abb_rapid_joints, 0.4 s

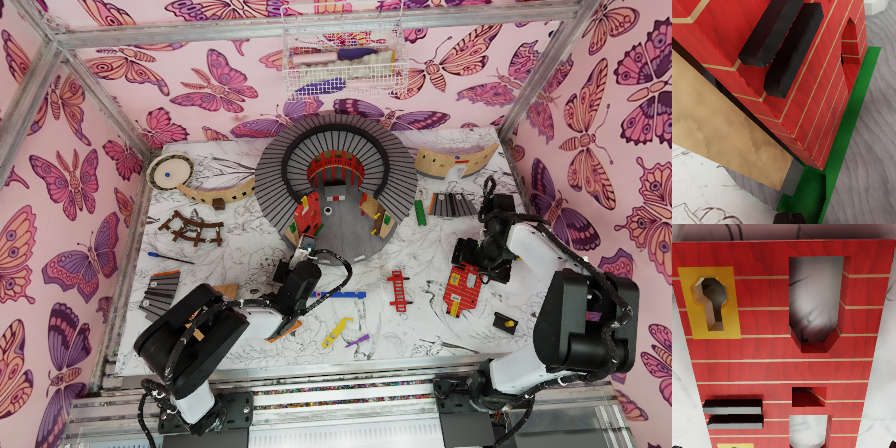R joints -9 98 59 -50 0 18, 279 -349 41, -1 0 -100, -46 -89 1, 88. L joints -44 110 36 36 -37 -1, 354 100 32, 86 0 -50, -20 -91 -35, 0. Camera 25 7 869, 44 -2 -90, -6 -100 -1
T_ROB_R: MoveAbsJ [-9.2,98.2,58.5,-50.1,0.4,17.8], vmax, fine, tool0;
T_ROB_R: g_MoveTo 88.0;
T_ROB_L: MoveAbsJ [-44.5,110.3,36.3,35.6,-37.4,-0.7], vmax, fine, tool0;
T_ROB_L: g_MoveTo 0.0;

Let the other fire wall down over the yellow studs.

T_ROB_R: MoveAbsJ [-9.1,99.5,55.0,-44.2,0.1,17.4], vmax, fine, tool0;
T_ROB_R: g_MoveTo 87.8;
